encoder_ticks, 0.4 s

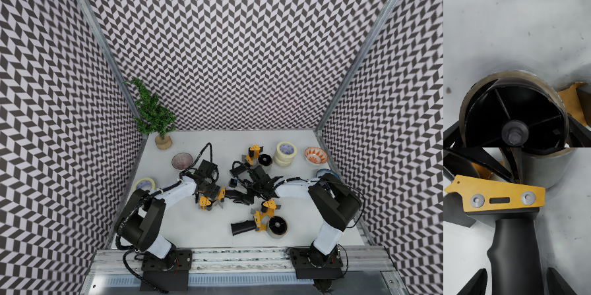R joints 38 103 51 -3 -27 -34, 268 7 33, 10 67 -74, 99 -15 0, 61. L joints -29 89 50 -28 -5 0, 302 153 51, 37 -11 -92, -46 -88 -8, 95. Camera -115 77 881, 63 0 -78, -1 -100 -1
2486,3223,2625,2016,1739,1657,61,1715,3066,2621,1727,1991,2048,95

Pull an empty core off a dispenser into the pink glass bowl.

2486,3223,2625,2018,1740,1660,50,1722,3080,2636,1751,1992,2057,90
